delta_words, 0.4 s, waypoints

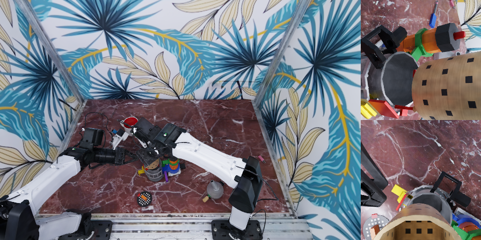R -114 656 347, -33 90 30, 72 3 70, 65. L -183 706 349, 86 48 15, 51 -81 -30, 23. Camera 883, 1 78 62, 100 -1 0

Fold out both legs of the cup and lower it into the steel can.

R right 4 up 9 away 9 tipaway 4 cw 2 tipleft 1 close 14 L down 4 away 1 tipnear 1 open 1
